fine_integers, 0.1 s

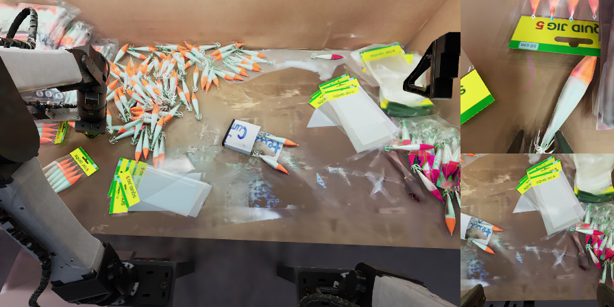R 273 -274 311, 45 -1 -89, 0 -100 1, 93. L 358 407 15, -8 50 -86, 98 21 4, 25. Camera 56 -1 549, 42 4 -91, 4 -100 -2
27251,-27390,31122,30486,-27,7298,9320,35769,40707,1473,-16880,-21205,-4960,2535

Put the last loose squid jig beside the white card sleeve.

27242,-27381,31123,30489,-27,7297,9320,35526,40763,1582,-16828,-21339,-4935,1698
